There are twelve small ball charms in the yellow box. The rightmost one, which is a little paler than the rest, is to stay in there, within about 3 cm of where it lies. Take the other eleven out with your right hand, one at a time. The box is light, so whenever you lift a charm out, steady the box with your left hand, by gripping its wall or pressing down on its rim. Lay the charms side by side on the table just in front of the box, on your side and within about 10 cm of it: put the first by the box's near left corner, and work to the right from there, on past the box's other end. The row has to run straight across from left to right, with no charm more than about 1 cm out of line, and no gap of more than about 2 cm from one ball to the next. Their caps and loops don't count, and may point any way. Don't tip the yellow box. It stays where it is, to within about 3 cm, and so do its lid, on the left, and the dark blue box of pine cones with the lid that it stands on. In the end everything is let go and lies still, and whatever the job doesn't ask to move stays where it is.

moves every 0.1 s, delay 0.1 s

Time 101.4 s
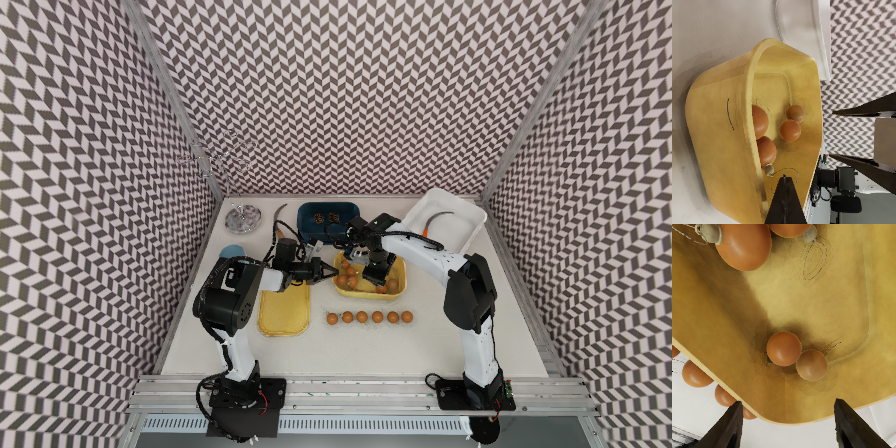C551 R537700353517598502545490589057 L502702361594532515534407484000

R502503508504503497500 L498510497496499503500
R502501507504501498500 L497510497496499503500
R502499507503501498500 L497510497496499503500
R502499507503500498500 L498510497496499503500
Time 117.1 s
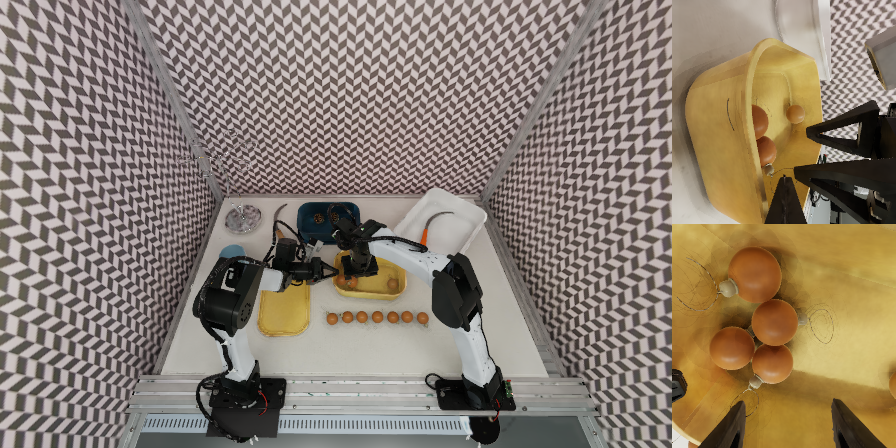C551 R518706357498600507598500520054 L502702361594532515534407484000

R494499502500468511500 L497510497496499503500
R493497503501468511500 L497510497496499503500
R494499501501468511500 L498510497496499503500
R494506500500475509500 L498510497496499503500
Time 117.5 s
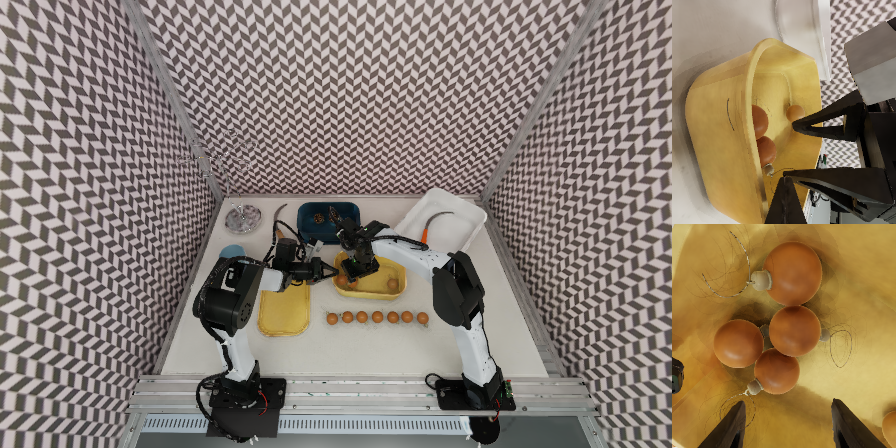C551 R518710358490599503586506551054 L502702361594532515534407484000

R494510500500483508500 L497510497496499503500
R493512501500490507500 L497510497496499503500
R494514501500493505500 L498510497496499503500
R495513501500496504500 L498510497496499503500
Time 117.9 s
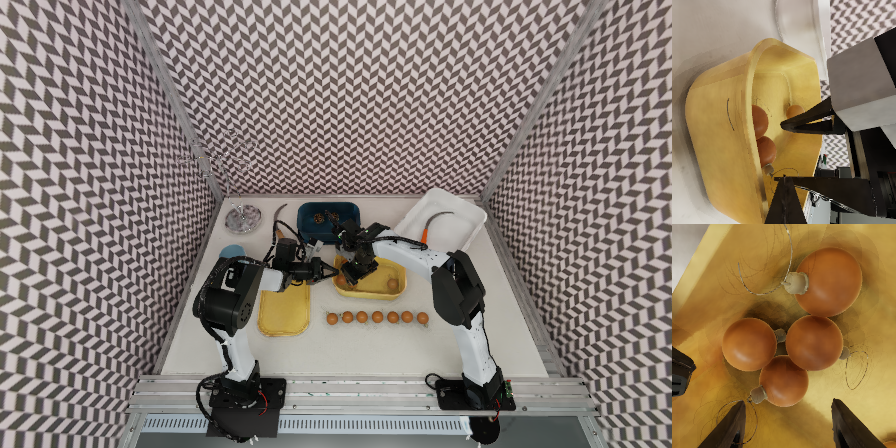C551 R517712358486599502577509563054 L502702361594532515534407484000

R496514501499497504500 L497510497496498503500
R498515500498498503500 L497510497496499503500
R498515500498498503500 L497510497496499503500
R498515499498499503500 L498510497496499503500
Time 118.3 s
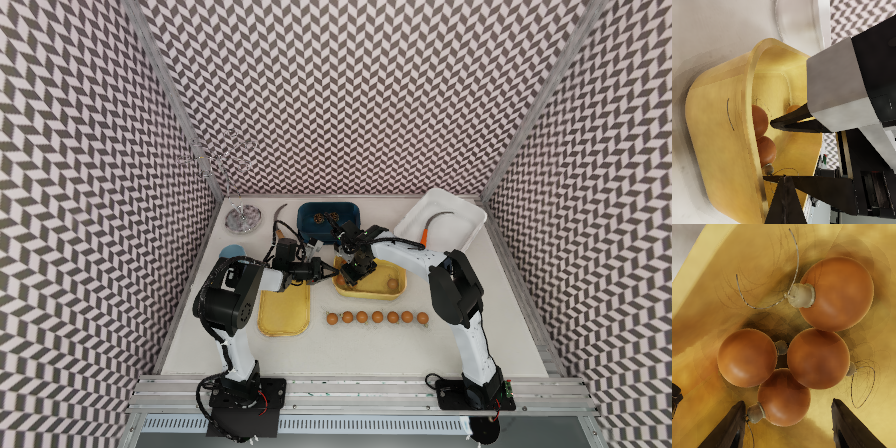C551 R516715359485599503575509565054 L502702361594532515534407484000

R499513499498499503500 L498510497496499503500
R499509499498499503500 L497510497496499503500
R499507499498499503500 L497510497496499503500
R499505498498499503500 L498510497496499503500
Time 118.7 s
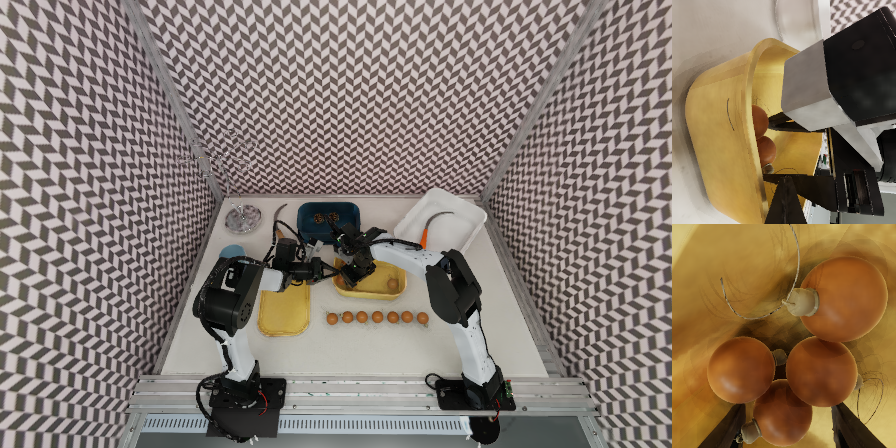C551 R516718359485599503575509565054 L502702361594532515534407484000

R499505498498499503500 L497510497496498503500
R500505498498499503500 L497510497496498503500
R500505498498499503500 L498510497496499503500
R500504498498499503500 L497510497496499503500
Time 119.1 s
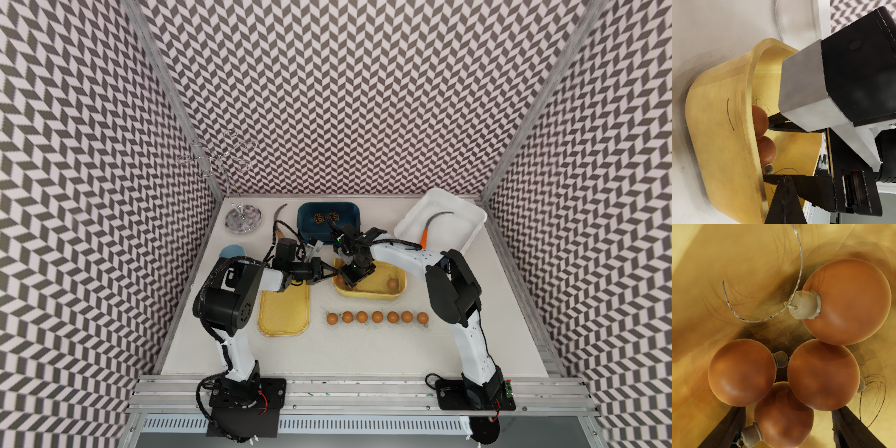C551 R515718359485599502575510565054 L502702361594532515534407484000

R499501499 L497510497496499503500
L498510497496499503500
L498510497496499503500
L497510497496499503500
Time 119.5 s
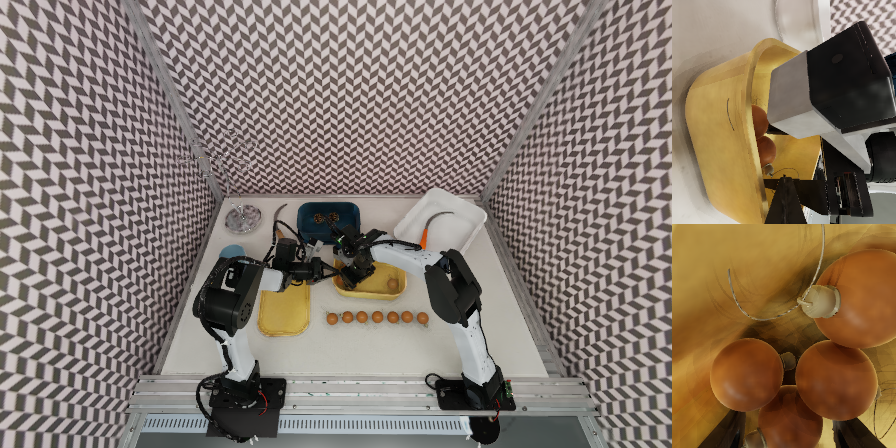C551 R515719358482598501574513566054 L502702361594532515534407484000

L497510497496499503500
L498510497496499503500
L498510497496499503500
R500498500500500499495 L497510497496499503500
R500499500500500499495 L497510497496499503500
R500499500500500500491 L497510497496499503500
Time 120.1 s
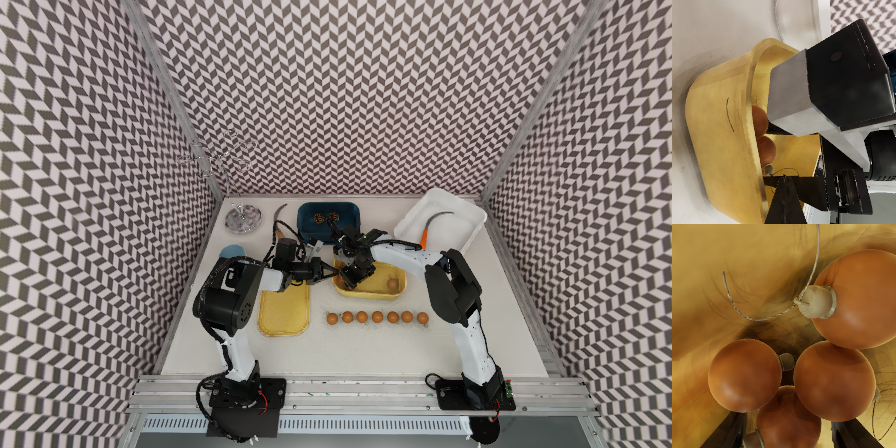C551 R515719358482598500574513566051 L502702361594532515534407484000

R500498500500500500491 L498510497496499503500
R500499500500500500491 L498510497496499503500
R500498500500500500491 L497510497496499503500
R500499500500500500491 L497510497496498503500
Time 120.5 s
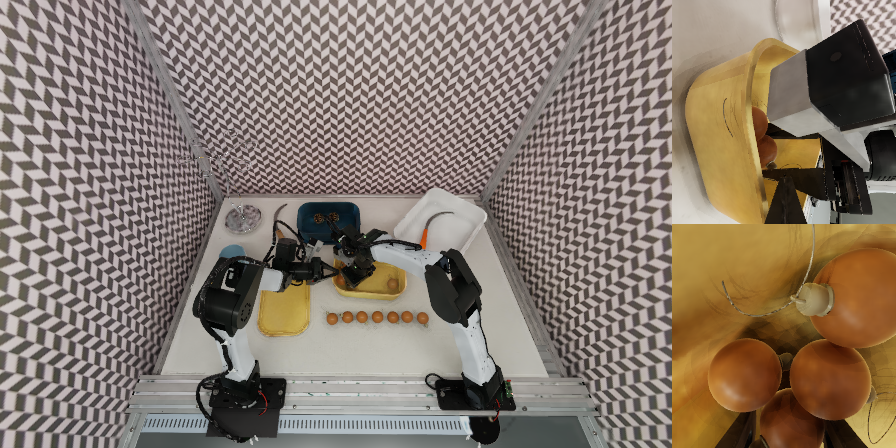C551 R515719358482598500574513566040 L502702361594532515534407484000

R500499500500500500491 L498510497496499503500
R500499500500500500495 L497510497496499503500
R500499500500500500495 L497510497496498503500
R503485500501500500495 L498510497496499503500
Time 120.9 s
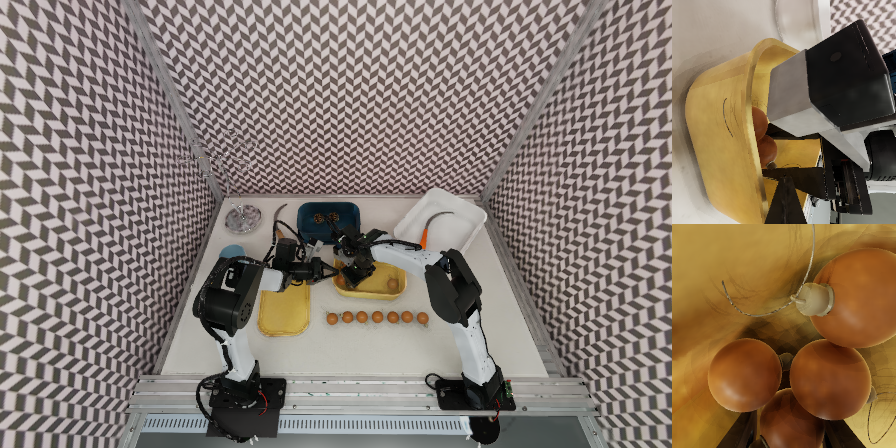C551 R515719358482598500574513566039 L502702361594532515534407484000

R506472500501500500506 L497510497496499503500
R513453498502498499500 L497510497496499503500
R518435498504496500500 L498510497496499503500
R532430492505494500500 L497510497496499503500
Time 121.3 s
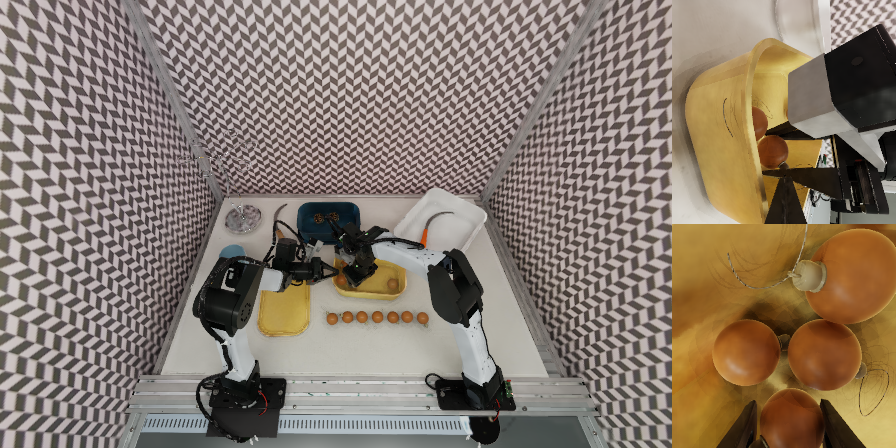C551 R517714357484599498574513566039 L502702361594532515534407484000

R544435485505493499500 L497510497496499503500
R550457479503493498500 L497510497496498503500
R551479475501493496500 L498510497496499503500
R548494475500493495500 L497510497496499503500
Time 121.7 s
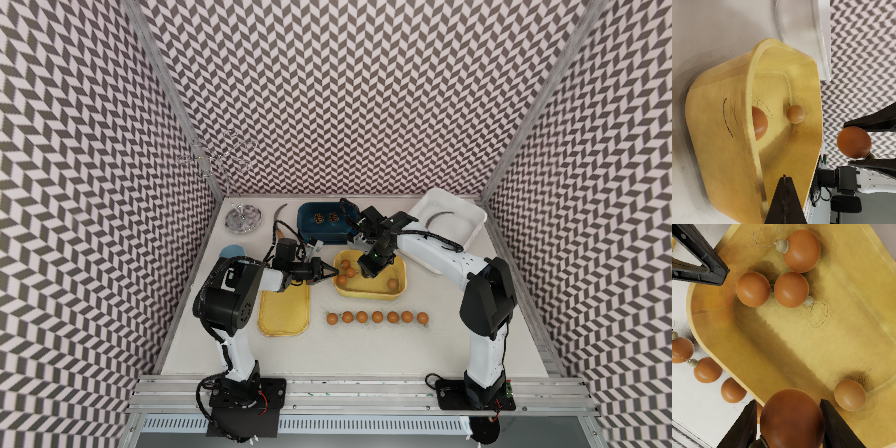C551 R527695355481598504571511570039 L502702361594532515534407484000

R531499483500494496500 L497510497496499503500
R530498486502494498500 L498510497496499503500
R532497486504494499500 L498510497496499503500
R539498481504494499500 L497510497496499503500
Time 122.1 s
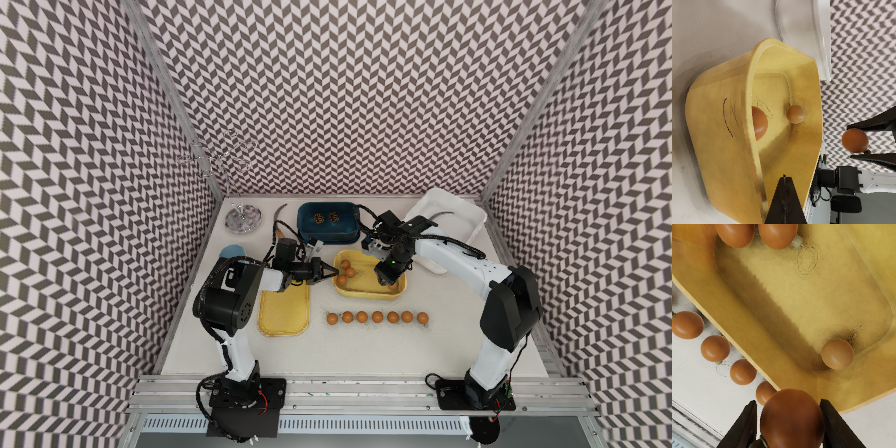C551 R540694347486599500567509574039 L502702361594532515534407484000

R528496489504496500500 L497510497496499503500
R526496491505495500500 L497510497496499503500
R530499488504494500500 L497510497496499503500
R538502482503494499500 L497510497496499503500
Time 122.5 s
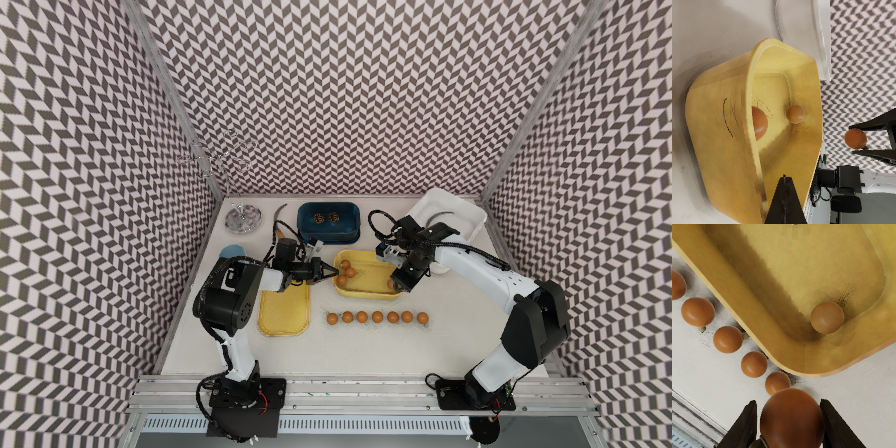C551 R551693342486599501564508576039 L502702361594532515534407484000

R529499488504495499500 L498510497496499503500
R527498488504494499500 L498510497496499503500
R530501485503493499500 L497510497496499503500
R538503480502493498500 L497510497496499503500
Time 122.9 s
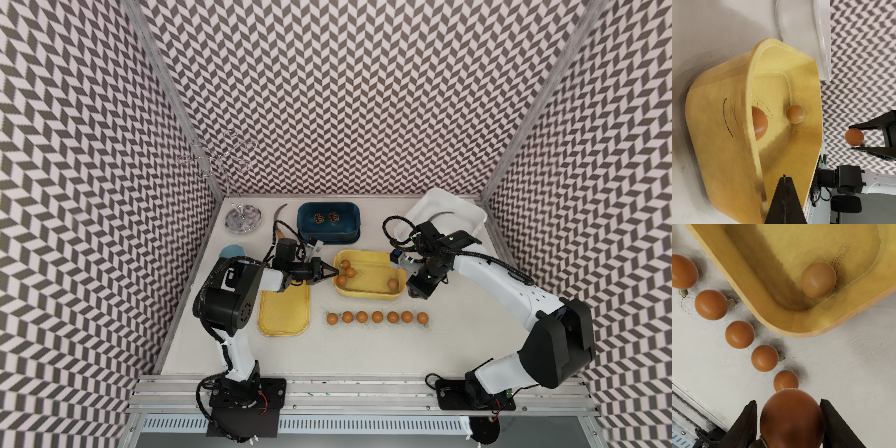C551 R560693339487599503562506578039 L502702361594532515534407484000

R530501485502495499500 L498510497496499503500
R527506485502494499500 L498510497496499503500
R529513483502493499500 L497510497496499503500
R535518479501493498500 L497510497496498503500
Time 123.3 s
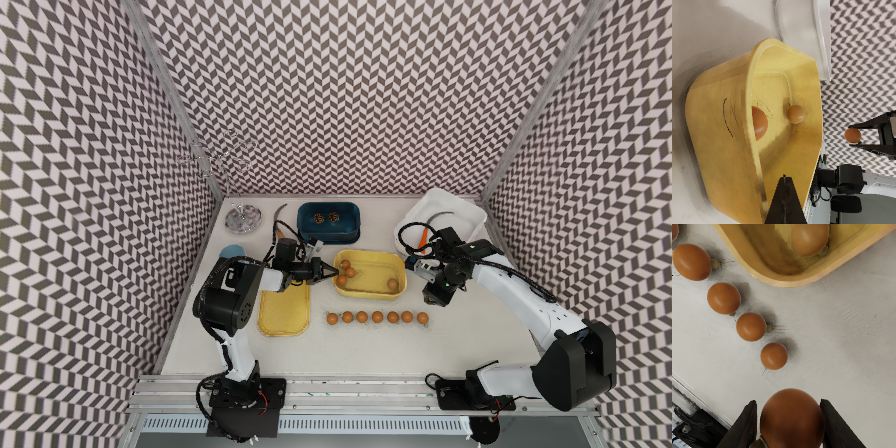C551 R570693334487599505559504581039 L502702361594532515534407484000

R529526485503492499500 L497510497496499503500
R519534491504491499500 L497510497496499503500
R512540496504491499500 L497510497496499503500
R507527502504493500500 L498510497496499503500
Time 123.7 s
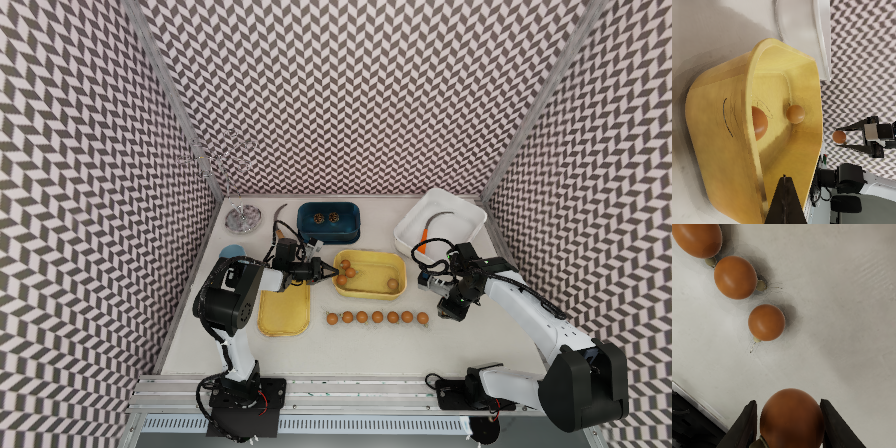C551 R581703326489599502555504583039 L502702361594532515534407484000

R502522508506495500500 L498510497496499503500
R498520510506496500500 L497510497496499503500
R497525506504497500500 L497510497496498503500
R498523505502498499500 L498510497496499503500
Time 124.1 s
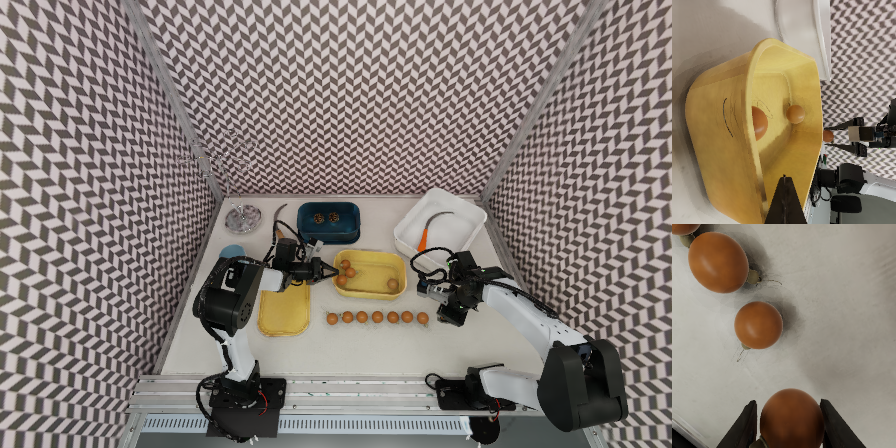C551 R582710327489599505551502586039 L502702361594532515534407484000

R498517505502498499500 L497510497496499503500
R498514505502498499500 L497510497496499503500
R498513503 L498510497496499503500
R498514501 L497510497496499503500
